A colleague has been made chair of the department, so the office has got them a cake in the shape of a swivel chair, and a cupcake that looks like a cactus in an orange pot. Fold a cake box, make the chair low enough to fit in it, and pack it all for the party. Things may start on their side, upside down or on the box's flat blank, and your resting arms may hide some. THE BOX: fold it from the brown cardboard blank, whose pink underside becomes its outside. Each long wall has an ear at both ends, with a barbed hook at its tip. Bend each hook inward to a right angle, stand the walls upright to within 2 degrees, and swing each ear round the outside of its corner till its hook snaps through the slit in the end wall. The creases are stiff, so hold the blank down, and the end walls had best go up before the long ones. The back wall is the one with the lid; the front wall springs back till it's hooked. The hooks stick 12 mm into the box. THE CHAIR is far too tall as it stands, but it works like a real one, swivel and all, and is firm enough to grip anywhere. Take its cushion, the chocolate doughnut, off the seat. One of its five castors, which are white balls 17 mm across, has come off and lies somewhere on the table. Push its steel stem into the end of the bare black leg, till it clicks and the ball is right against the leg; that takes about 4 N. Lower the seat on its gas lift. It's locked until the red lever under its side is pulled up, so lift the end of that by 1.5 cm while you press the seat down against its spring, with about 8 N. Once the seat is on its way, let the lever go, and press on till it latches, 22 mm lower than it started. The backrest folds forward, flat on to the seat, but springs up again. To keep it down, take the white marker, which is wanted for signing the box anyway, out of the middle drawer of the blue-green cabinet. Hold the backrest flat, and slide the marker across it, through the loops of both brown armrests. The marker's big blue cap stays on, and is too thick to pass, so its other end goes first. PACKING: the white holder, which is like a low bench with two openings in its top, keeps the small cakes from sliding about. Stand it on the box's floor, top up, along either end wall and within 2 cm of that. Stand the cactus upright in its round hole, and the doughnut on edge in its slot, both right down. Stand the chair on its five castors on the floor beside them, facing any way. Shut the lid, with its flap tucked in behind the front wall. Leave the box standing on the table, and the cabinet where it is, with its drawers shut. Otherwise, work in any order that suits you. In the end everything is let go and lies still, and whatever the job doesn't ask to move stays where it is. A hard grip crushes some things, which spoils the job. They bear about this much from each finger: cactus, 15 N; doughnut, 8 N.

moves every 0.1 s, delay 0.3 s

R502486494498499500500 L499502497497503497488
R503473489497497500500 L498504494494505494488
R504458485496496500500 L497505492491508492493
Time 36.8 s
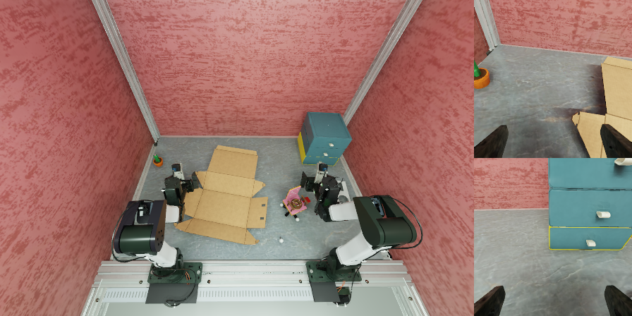C550 R597691385509530595600496492093 L440691385498531595599491505094

R503465489497496499500 L501501494493508492500
R499474486492494499500 L504501494492510491487
R496482480487492498500 L506502494491511490487
R496478476487492498500 L504501493491511489493
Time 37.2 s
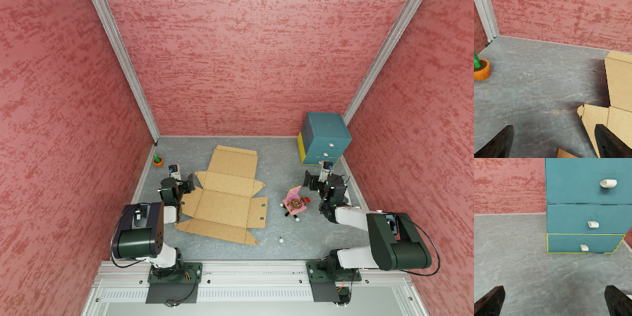C550 R598681382508530595600496493093 L438693383501537593599487504082

R489476470487491498500 L505501492490513488488
R481487464484489498500 L506503490488514487488
R480500463482489499500 L507502491489514488494
R476507460480489499500 L508501490490514488490
